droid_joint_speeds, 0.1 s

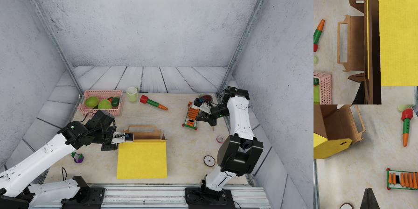R joints -15 94 95 -91 -42 -90, 302 -270 258, 17 64 -75, 96 -26 -1, 0. L joints -41 64 66 -61 5 51, 192 113 232, 32 -41 -85, -94 -2 -34, 2. Camera -145 -56 875, 66 0 -75, 0 -100 1

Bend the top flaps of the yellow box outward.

[0.00, 0.00, 0.00, 0.00, 0.00, 0.00, 1.00, -0.02, 0.05, 0.04, -0.01, -0.03, -0.01, 1.00]
